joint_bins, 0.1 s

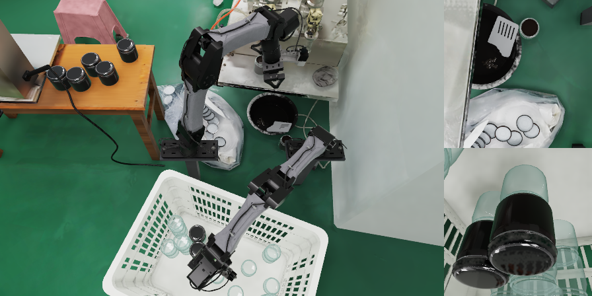R joints 137 166 135 -56 22 -97, -342 175 187, 22 29 -93, -80 60 0, 86. L joints -51 102 93 -69 10 39, 217 -76 481, -1 -26 -97, -100 0 1, 91. Camera -492 109 1302, 46 0 -89, 0 -100 0

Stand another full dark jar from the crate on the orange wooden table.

127 129 127 131 128 127 241 128 128 128 128 128 128 255
